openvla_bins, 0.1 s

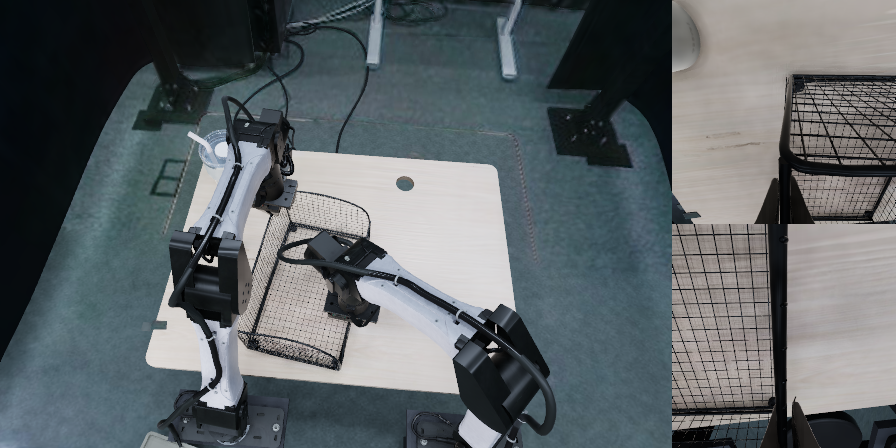R 32 185 840, 1 50 87, 98 19 -12, 6. L -133 -28 895, 0 46 89, 98 18 -10, 5. Camera 910, 1 -49 -87

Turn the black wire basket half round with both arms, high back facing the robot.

129 125 124 128 127 126 0 127 126 124 128 127 126 0
